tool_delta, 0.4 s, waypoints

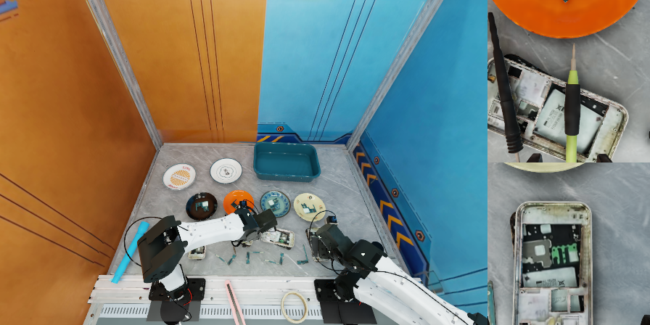R 325 807 267, 6 88 48, 100 -3 -6, 92. L 2 802 315, -7 93 36, 99 4 11, 35. Camera 874, 0 76 65, 100 0 0

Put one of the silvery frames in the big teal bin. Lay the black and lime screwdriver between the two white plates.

R502487543503509503500 L497503542496501502499
